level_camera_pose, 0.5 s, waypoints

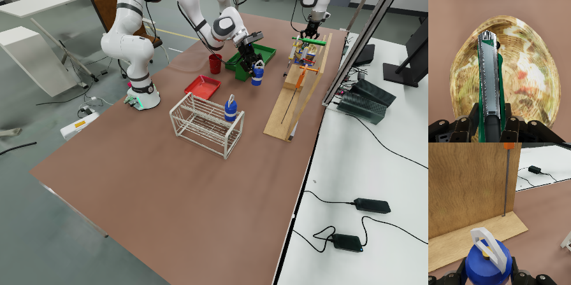R 231 553 870, 47 62 -63, -80 -2 -60, 57. L 702 658 1425, 0 100 0, 87 0 -50, 36. Camera 757, -1 80 59, 100 1 0
R558638468547562437420498440057 L675665606500600500587500450036

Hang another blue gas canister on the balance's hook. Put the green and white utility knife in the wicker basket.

R585642487560563451437499422018 L678679603500600501589500455000
